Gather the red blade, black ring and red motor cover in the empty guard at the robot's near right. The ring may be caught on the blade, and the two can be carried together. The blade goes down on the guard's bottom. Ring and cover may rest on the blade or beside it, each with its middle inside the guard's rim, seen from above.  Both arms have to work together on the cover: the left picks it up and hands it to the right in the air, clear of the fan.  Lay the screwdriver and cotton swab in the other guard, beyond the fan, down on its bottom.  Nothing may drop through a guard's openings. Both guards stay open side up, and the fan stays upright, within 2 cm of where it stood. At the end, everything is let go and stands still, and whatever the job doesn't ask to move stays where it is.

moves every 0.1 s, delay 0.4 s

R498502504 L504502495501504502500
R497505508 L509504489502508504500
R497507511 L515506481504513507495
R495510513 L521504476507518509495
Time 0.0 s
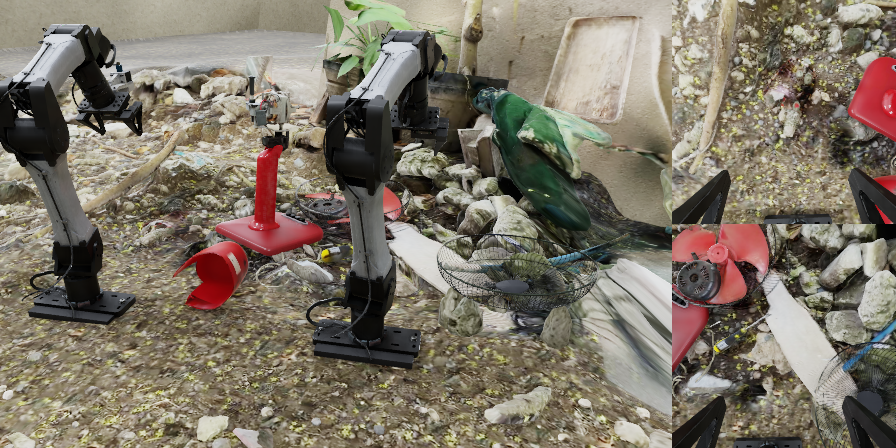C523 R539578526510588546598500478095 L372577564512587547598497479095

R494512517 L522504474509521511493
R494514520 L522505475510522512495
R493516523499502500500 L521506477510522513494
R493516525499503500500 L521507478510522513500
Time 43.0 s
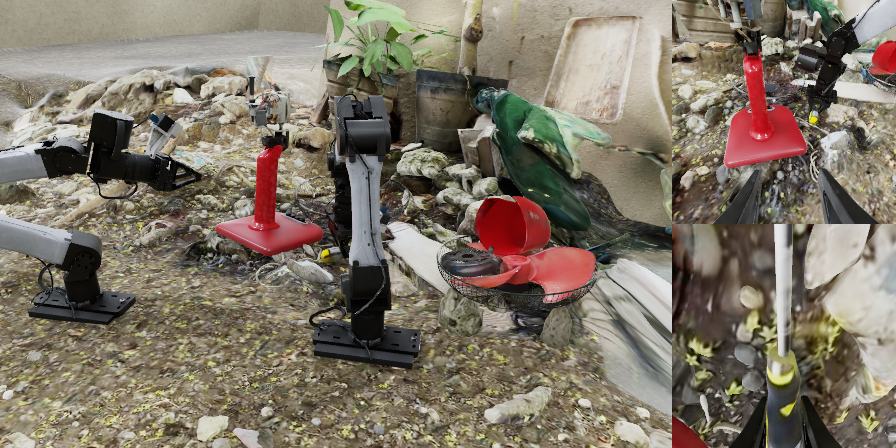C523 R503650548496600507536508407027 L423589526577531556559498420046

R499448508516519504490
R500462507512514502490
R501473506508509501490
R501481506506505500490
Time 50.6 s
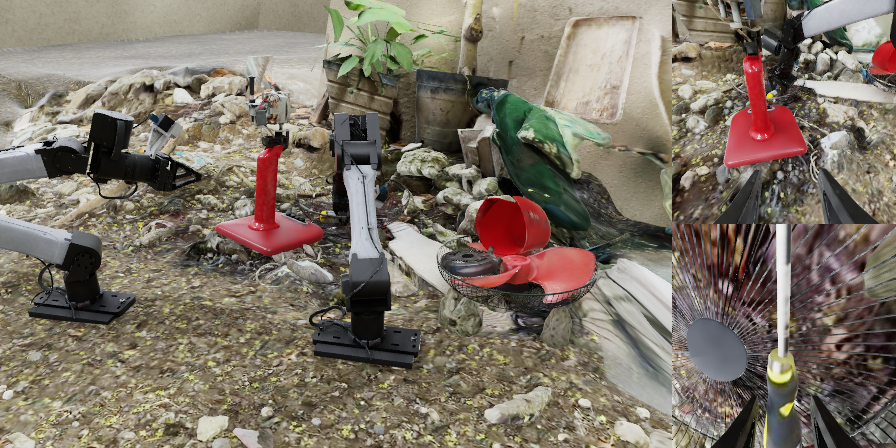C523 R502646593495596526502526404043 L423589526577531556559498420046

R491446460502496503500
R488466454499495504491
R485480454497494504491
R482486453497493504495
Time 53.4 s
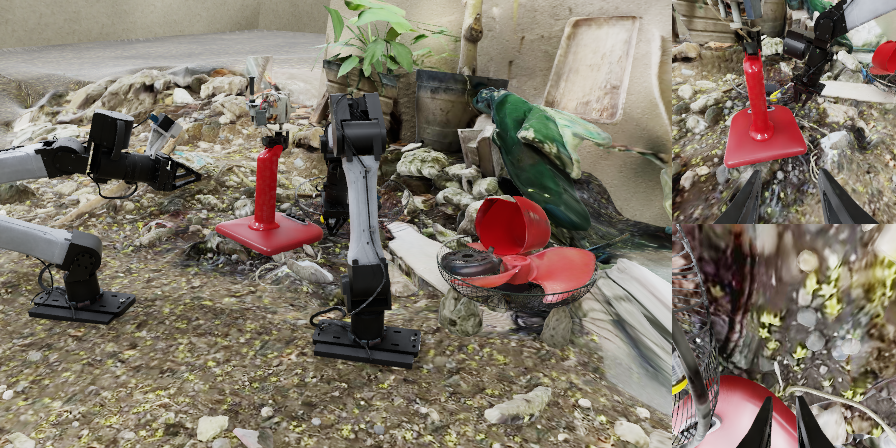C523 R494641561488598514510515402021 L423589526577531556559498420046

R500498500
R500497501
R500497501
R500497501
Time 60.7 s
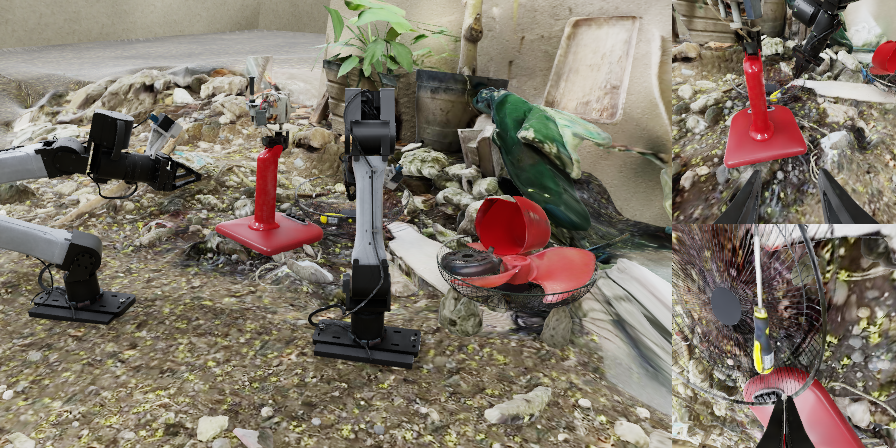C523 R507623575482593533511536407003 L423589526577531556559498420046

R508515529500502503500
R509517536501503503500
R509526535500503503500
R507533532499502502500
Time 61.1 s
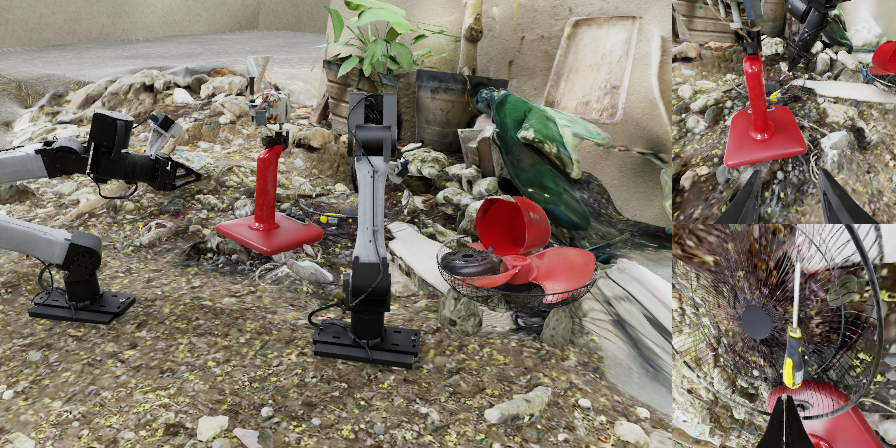C523 R512622586481590538507540409003 L423589526577531556559498420046

R504534526499502502500
R501535522
R500531519
R500525519
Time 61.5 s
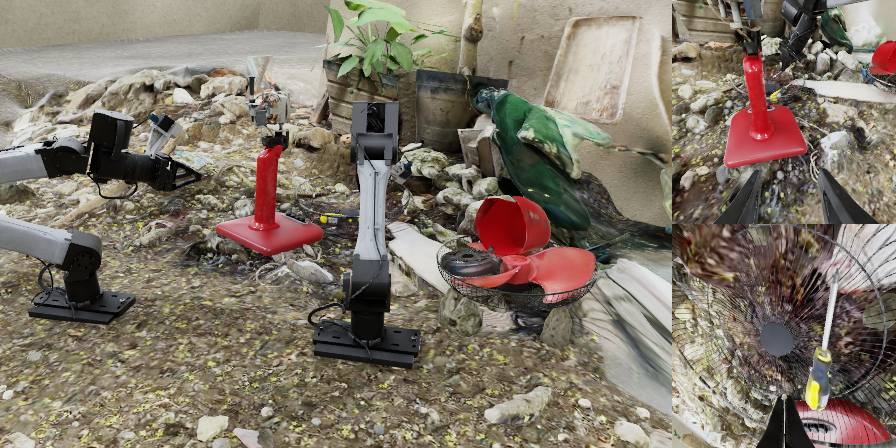C523 R515626597480589541504542409003 L423589526577531556559498420046

R500521517
R500519515
R499517513
R498516512
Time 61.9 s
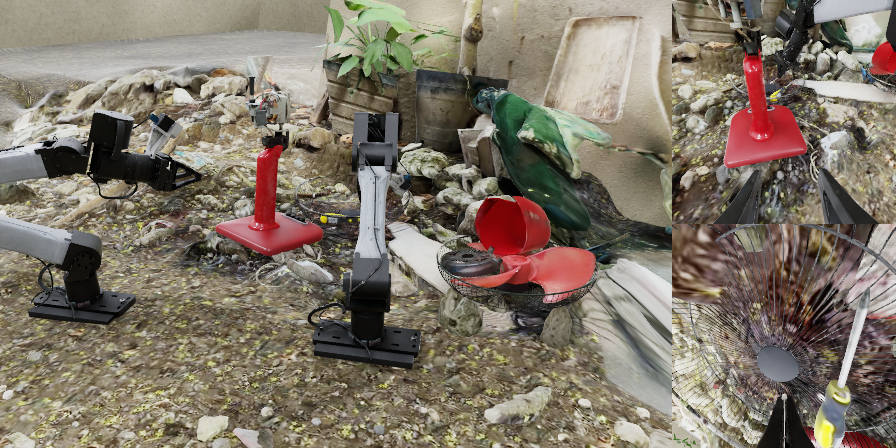C523 R515636603480590539503540408003 L423589526577531556559498420046

R497516510
R497516509
R496516509
R496516509
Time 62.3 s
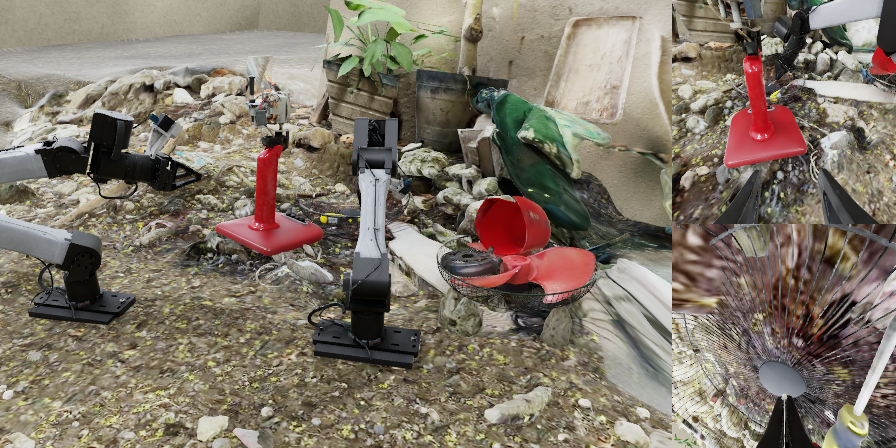C523 R516640606480590539503541409003 L423589526577531556559498420046

R497513508
R497511506
R498509505
R498508505
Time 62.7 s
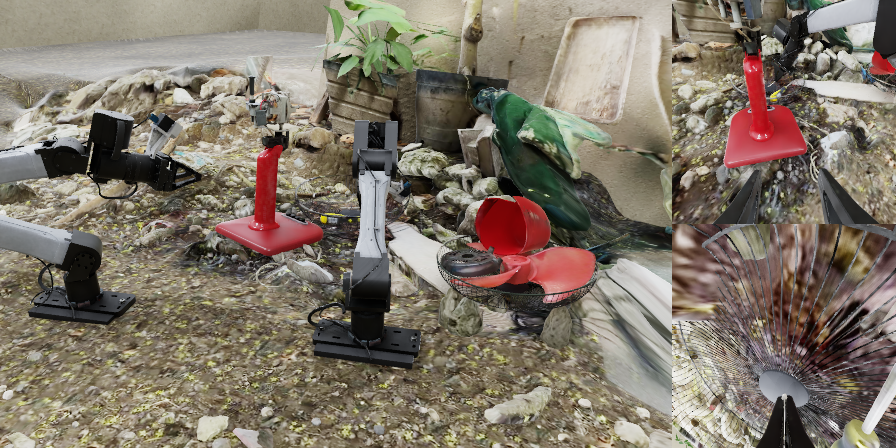C523 R516643607480590540502541409003 L423589526577531556559498420046

R498508505
R497509504
R498508504
R499506502
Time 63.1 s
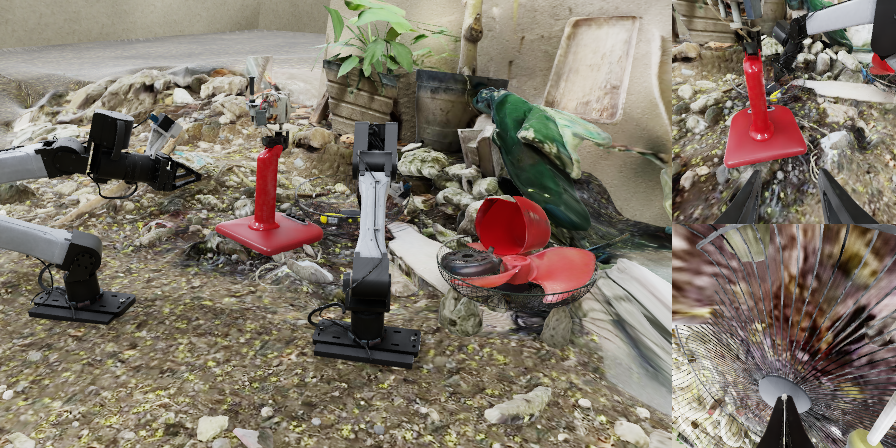C523 R516644608480589540502541409003 L423589526577531556559498420046

R499502501
hold
hold
hold
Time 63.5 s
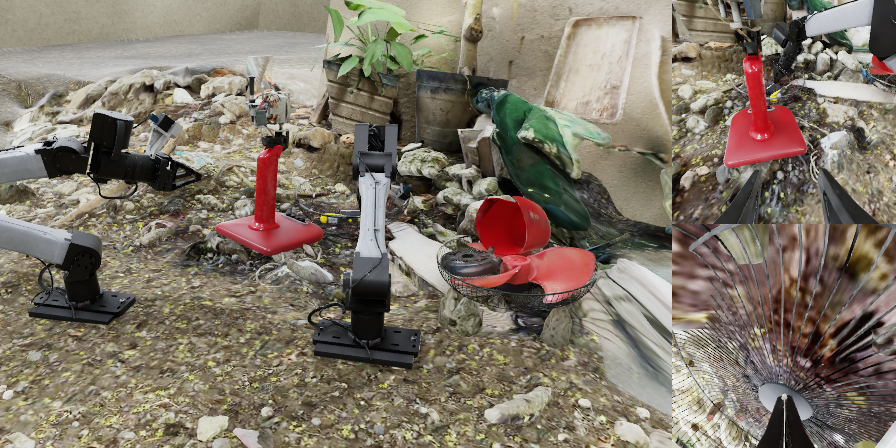C523 R516645609480589540501541409003 L423589526577531556559498420046

R499500500499499500514
R499500500499499500511
R499501499499499500506
R499502496
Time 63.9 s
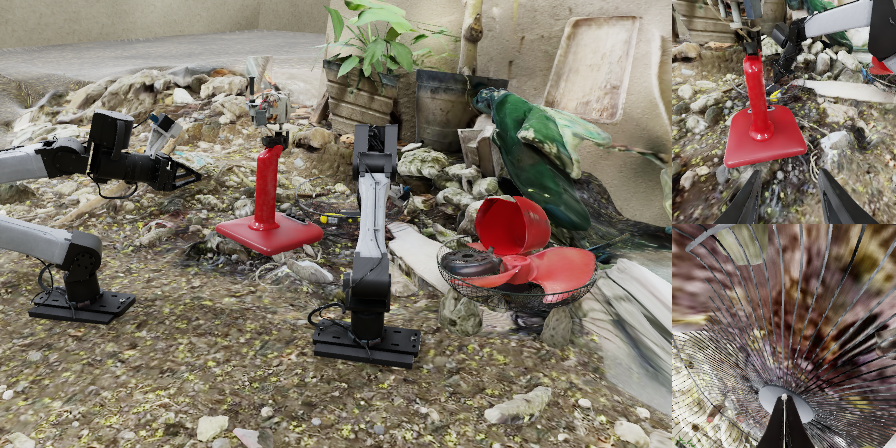C523 R516646609480589540501541409003 L423589526577531556559498420046

R499502496
R499502496
R497493494
R495484492
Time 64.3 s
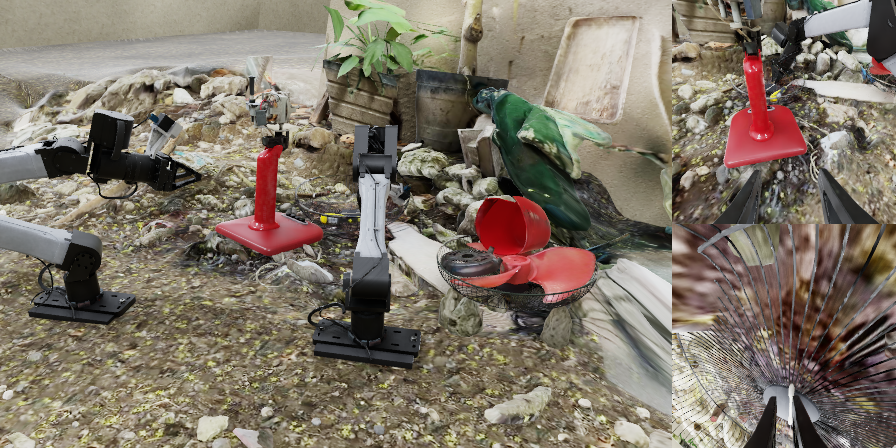C523 R516645610480589541501542409014 L423589526577531556559498420046

R491467486
R488449481
R487431476502500500513
R488419475504501500513
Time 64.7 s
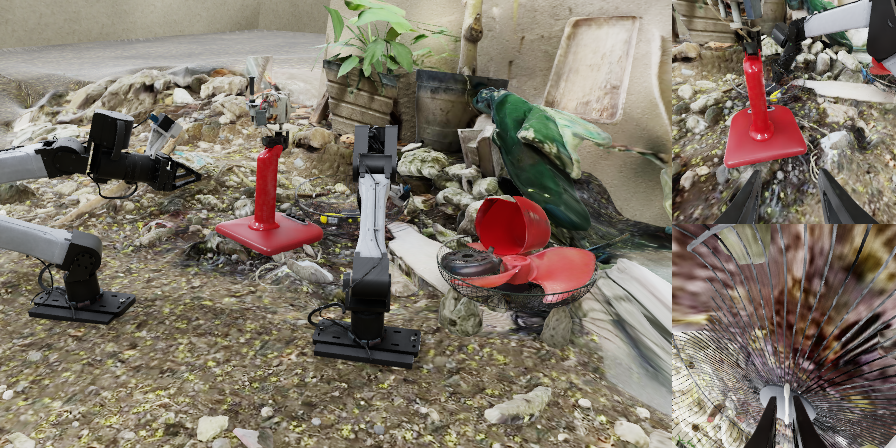C523 R516646609480590539501541409014 L423589526577531556559498420046

R489419472504502499520
R491427469502502499513
R492443470500502500514
R494455474500502500508
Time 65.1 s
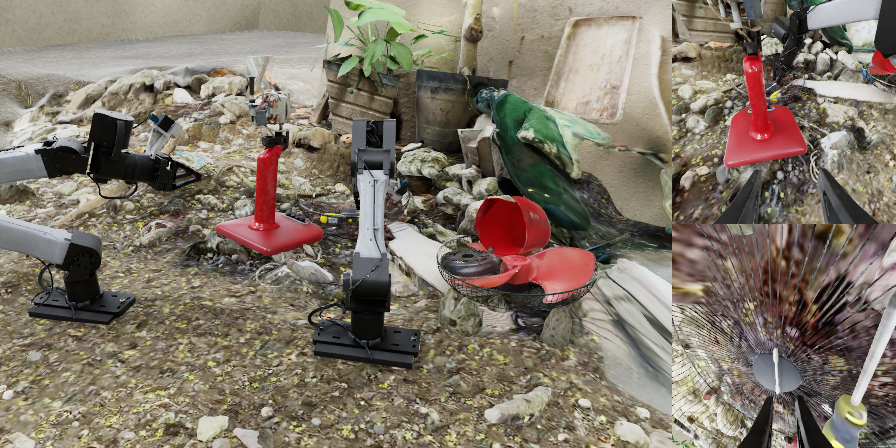C523 R512637604479591537503538408023 L423589526577531556559498420046

R498467483
R499473490
R500477495503501499500
R500479497503501499500
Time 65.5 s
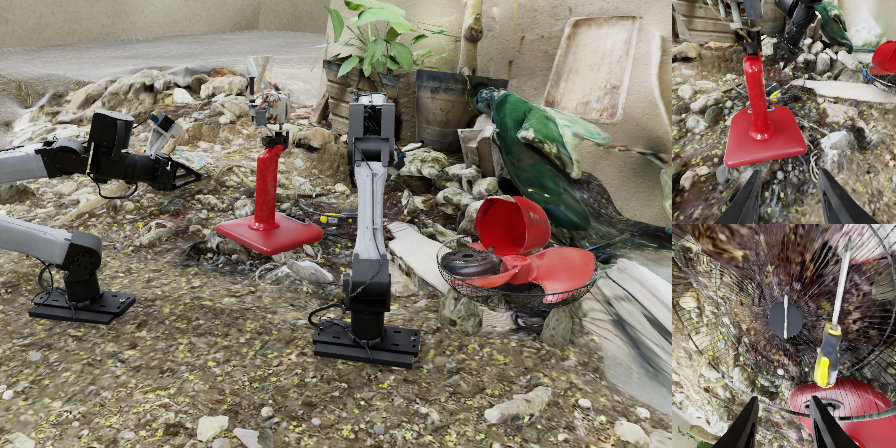C523 R509618596478590538502540408045 L423589526577531556559498420046

R500479498504501499500
R500479500505501499500
R500482499504501499500
R500485500504501499500
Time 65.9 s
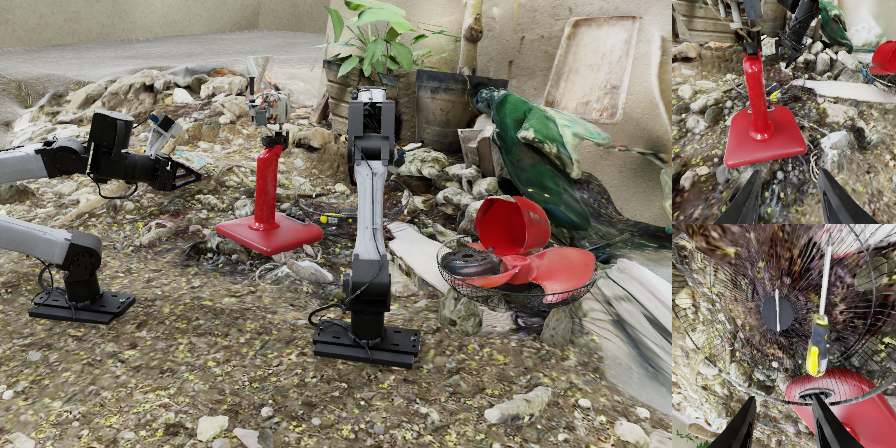C523 R509616593478591536502538407047 L423589526577531556559498420046

R501491500
R501498501
R501503501
R501504501
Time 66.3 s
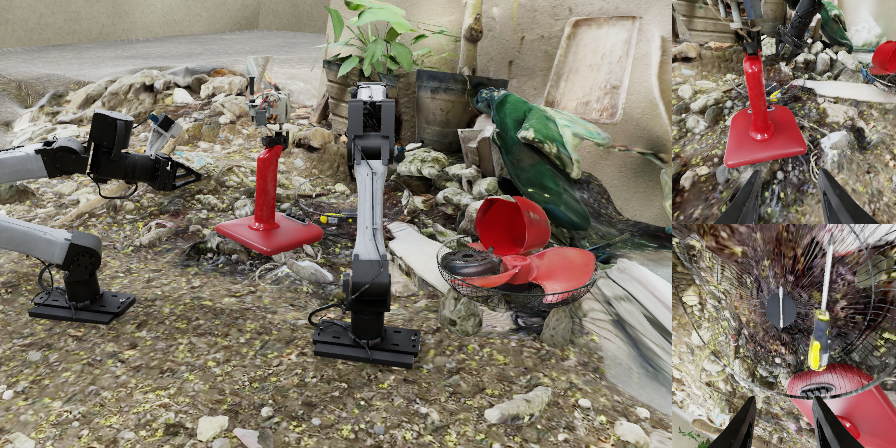C523 R509612593478590539502540408047 L423589526577531556559498420046

R500504501
R500504501
R500504501
R500504500
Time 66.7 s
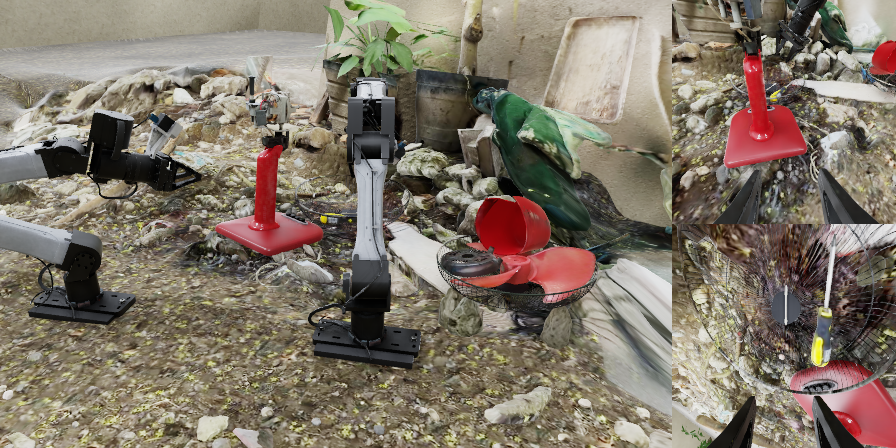C523 R509610593479589540501542409047 L423589526577531556559498420046

R500504500
R500503500
hold
hold
hold
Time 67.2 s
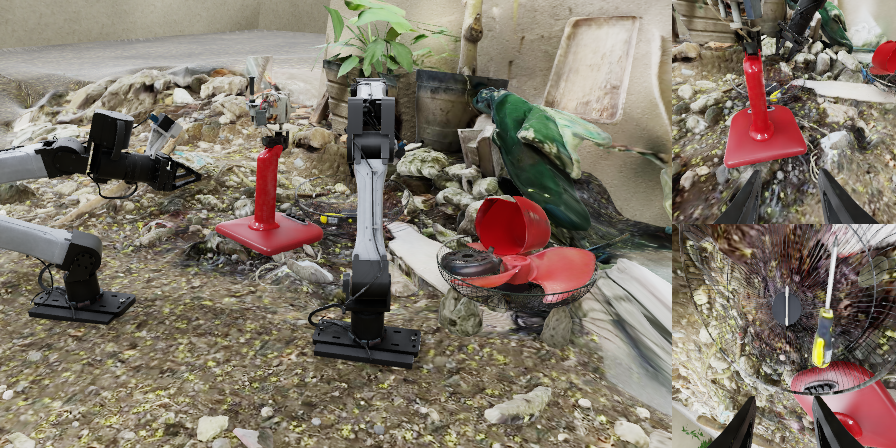C523 R509610593479589541501542409047 L423589526577531556559498420046

hold
hold
hold
hold
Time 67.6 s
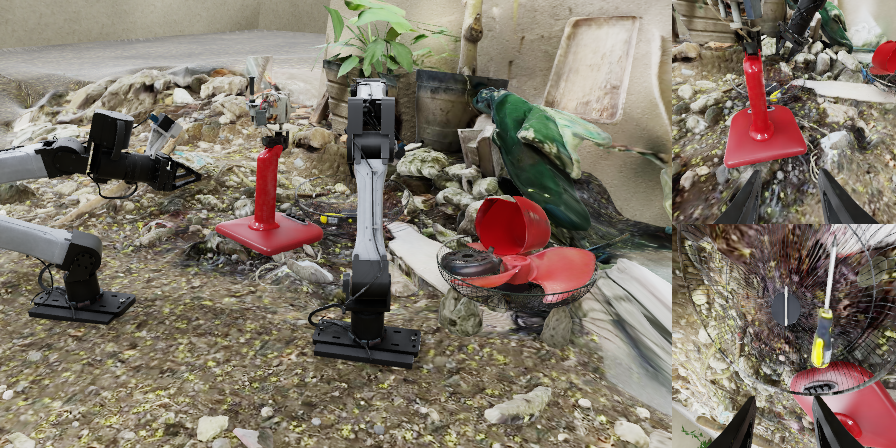C523 R509610593479589540501542409047 L423589526577531556559498420046

hold
hold
hold
hold
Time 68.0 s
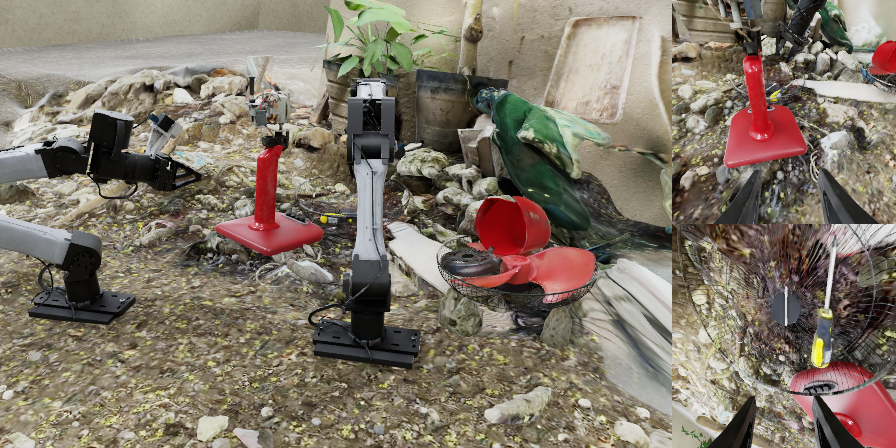C523 R509610593479589540501542409047 L423589526577531556559498420046

hold
hold
hold
hold
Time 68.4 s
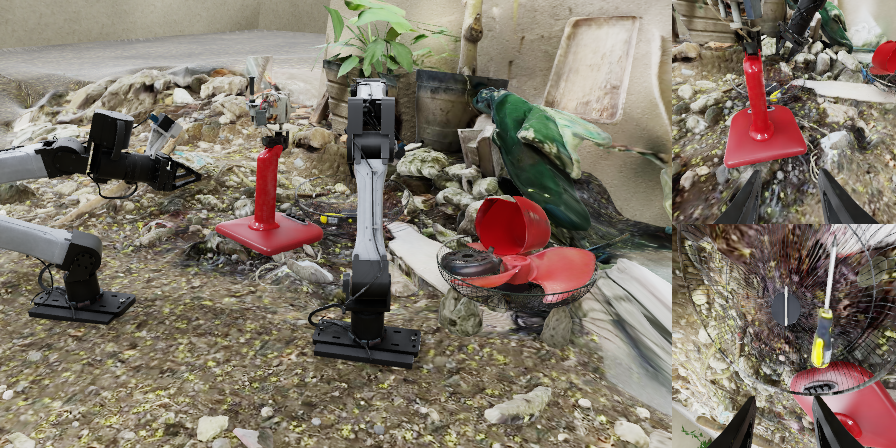C523 R509610593479589540501542409047 L423589526577531556559498420046

done
